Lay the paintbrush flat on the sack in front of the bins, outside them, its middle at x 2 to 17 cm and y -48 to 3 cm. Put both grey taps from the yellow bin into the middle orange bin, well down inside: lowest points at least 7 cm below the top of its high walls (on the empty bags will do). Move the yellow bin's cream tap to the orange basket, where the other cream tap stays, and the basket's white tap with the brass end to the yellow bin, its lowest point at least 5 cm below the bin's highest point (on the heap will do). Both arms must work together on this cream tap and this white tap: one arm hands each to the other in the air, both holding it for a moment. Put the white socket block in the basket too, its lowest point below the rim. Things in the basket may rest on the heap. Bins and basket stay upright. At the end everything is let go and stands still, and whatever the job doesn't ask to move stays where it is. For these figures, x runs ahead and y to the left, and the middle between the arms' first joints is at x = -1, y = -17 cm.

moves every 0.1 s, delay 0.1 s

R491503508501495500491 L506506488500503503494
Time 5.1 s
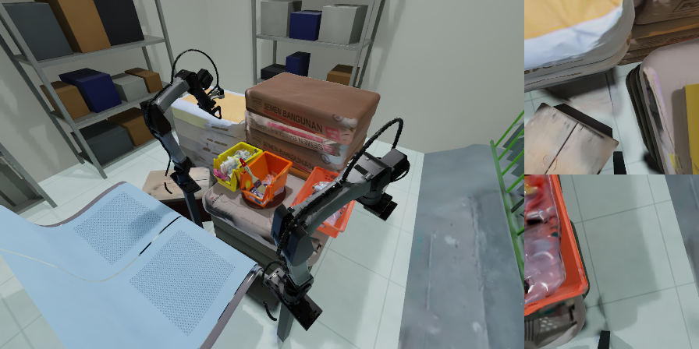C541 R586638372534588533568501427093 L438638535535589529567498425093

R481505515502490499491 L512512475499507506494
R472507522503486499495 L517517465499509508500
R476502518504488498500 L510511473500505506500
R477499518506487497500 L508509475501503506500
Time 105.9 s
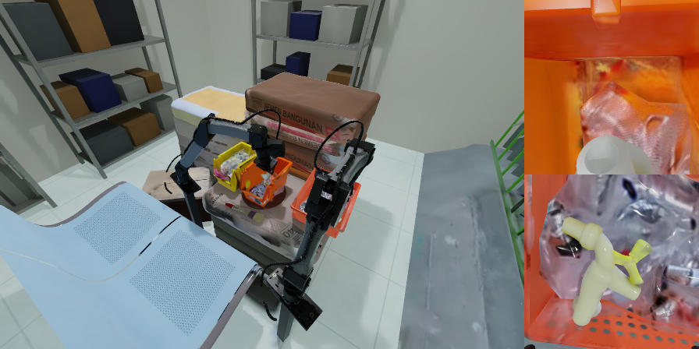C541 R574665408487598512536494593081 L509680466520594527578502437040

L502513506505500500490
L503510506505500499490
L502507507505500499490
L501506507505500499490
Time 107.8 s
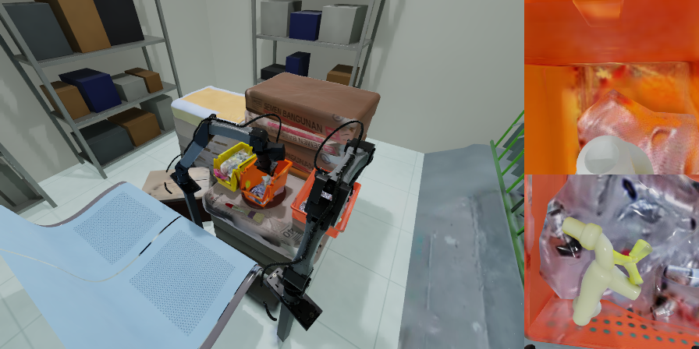C541 R574665408487598512536494593081 L509684467520593530578503438040

L500503503
L500502503
L500503502
L500503502
L499503502
L500503502
L499503502
L500503502
L500502502502500500516
L499503502502500500516
L499503502501500500514
L499503501
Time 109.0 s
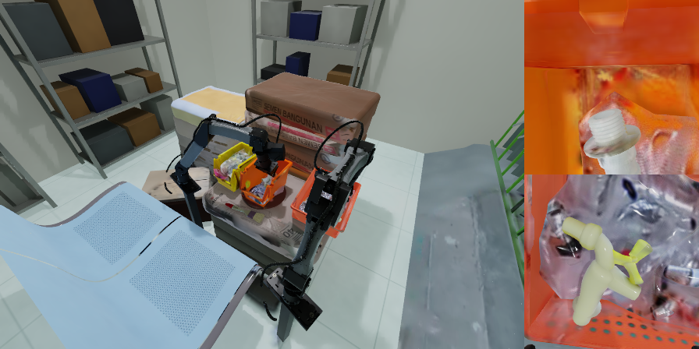C541 R574665408487598512536494593081 L509684467520593530578503438054

hold
hold
hold
hold
L499477502500500498500
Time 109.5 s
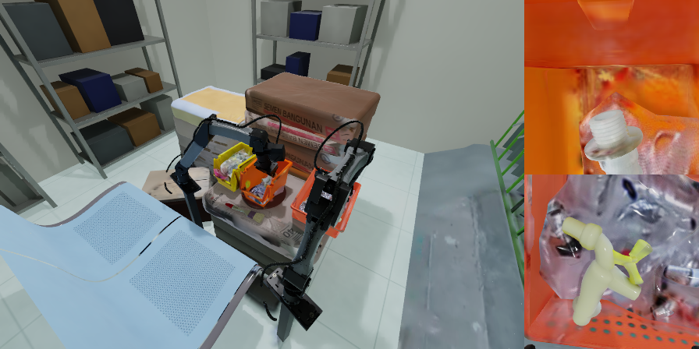C541 R574665408487598512536494593081 L509684467520593531578504438054

L498454504500500495500
L494435506499501492500
L488428508499501491500
L472439511499503493500
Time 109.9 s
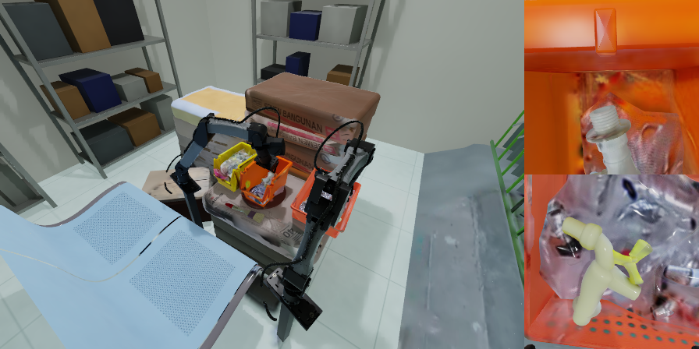C541 R574665408487598512536494593081 L509672467525592529578499438054

L463450512498504493500
L466467511499504496500
L468480510498505496492
L469491509497506496492
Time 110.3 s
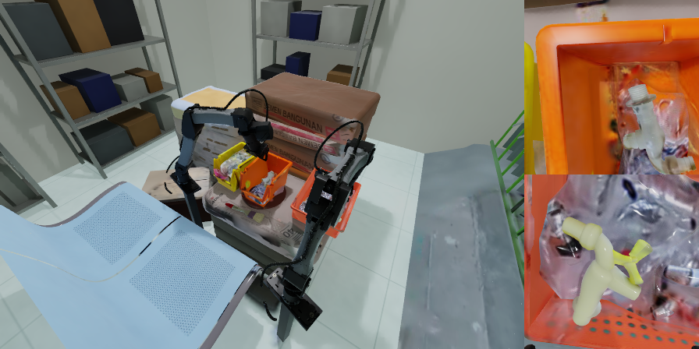C541 R574665408487598512536494593081 L499660471530591528576495436053

L461497510496507497495
L462491508494508494500
L465486506493508491500
L469488504493508492500
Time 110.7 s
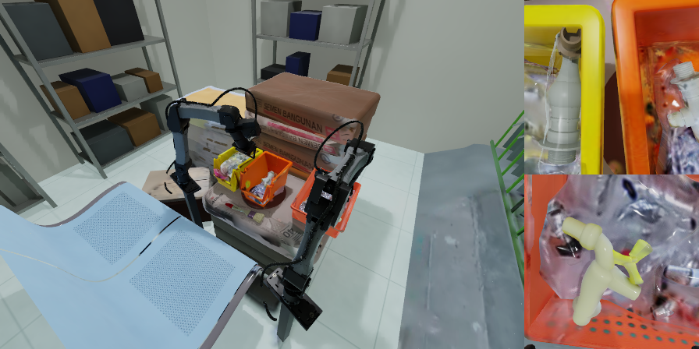C541 R574665408487598512536494593081 L485661476531591526573494432047

L480491501495507494500
L484494500495506495500
L486497499496506496500
L484497501496505497500
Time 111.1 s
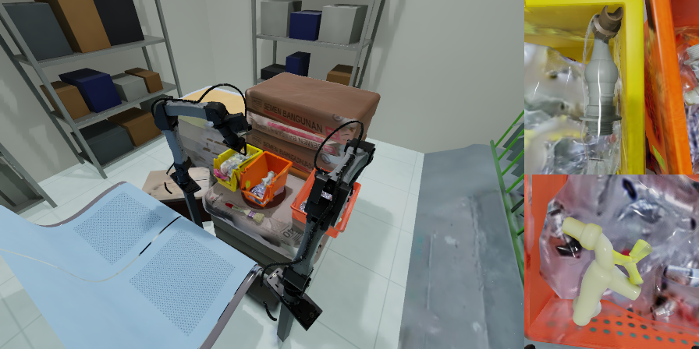C541 R574665408487598512536494593081 L475660478536591521569489428047

L487494500496505496500
L490494499496504496500
L492496498496504497500
L493496498496504497500
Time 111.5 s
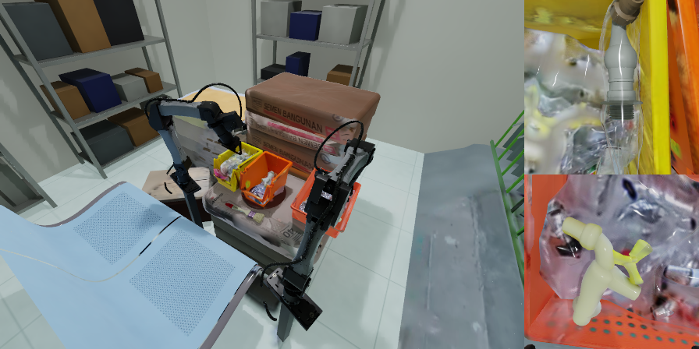C541 R574665408487598512536494593081 L470659479538591519567487427047

L494496499496504497500
L494495499496503497500
L494495498497503497500
L497496497497503497500
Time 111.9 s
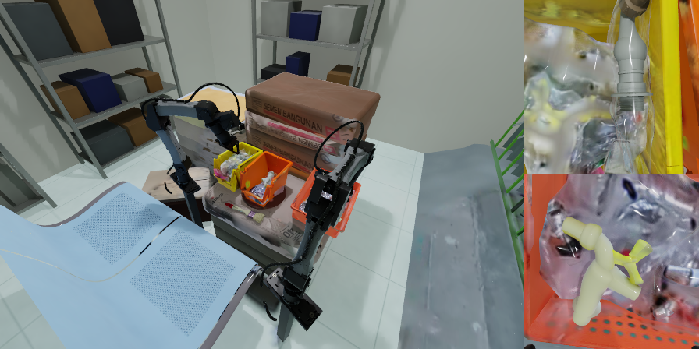C541 R574665408487598512536494593081 L467659480539591517566486426047

L499497497497503498500
L501496496497502498500
L502496496497502498500
L502496496497502498500
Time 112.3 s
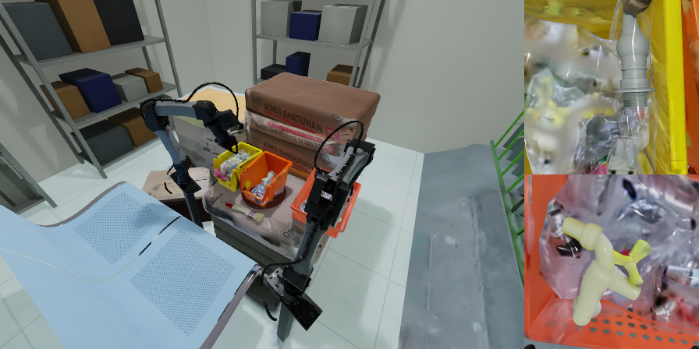C541 R574665408487598512536494593081 L466659480539591517565486425047

L502496496497502498500
L502496496497502498500
L502496497498502497500
L502496497498501497500
L502496497498501497500
L502496497498501497500
L502496497498501497500
L502496497498501497500
L502495497498501497500
L502495497498501497500
L502496497498501498500
L502496497498501498500
L502497497498501498500
L506507497498501498500
L509518497498501498500
